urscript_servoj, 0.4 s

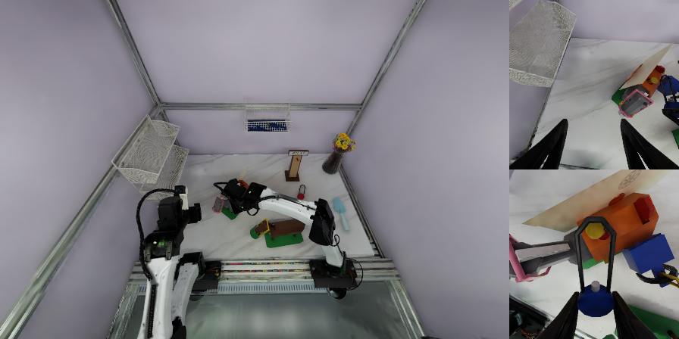R joints 64 120 112 -59 14 36, 256 123 158, 38 23 -90, 43 -90 -5, 41. L joints 5 33 51 -57 -1 -1, 202 325 249, 77 8 -64, 10 -99 0, 71. Camera -125 63 892, 63 -2 -77, -1 -100 1
servoj([1.1222, 2.0908, 1.9543, -1.0283, 0.2514, 0.6281]) # right
rq_move(144) # right
servoj([0.0923, 0.5809, 0.8863, -0.9881, -0.0172, -0.0117]) # left
rq_move(64) # left

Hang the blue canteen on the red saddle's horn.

servoj([1.1015, 2.1328, 2.0098, -1.0551, 0.2357, 0.5943]) # right
rq_move(255) # right
rq_move(63) # left
